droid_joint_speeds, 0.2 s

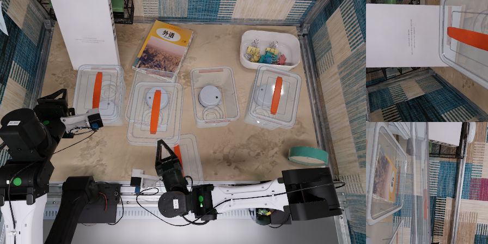R joints 95 89 43 27 74 -76, 134 49 211, 93 35 -10, 7 9 99, 10. L joints 2 35 51 -45 2 91, 239 307 282, 87 0 -50, -50 0 -87, 62. Camera 1 3 877, 30 -2 -96, 0 -100 3

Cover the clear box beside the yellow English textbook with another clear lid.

[-0.38, 0.39, 0.13, 0.61, -0.17, -0.35, 1.00, 0.00, 0.00, 0.00, 0.00, 0.00, 0.00, 0.30]
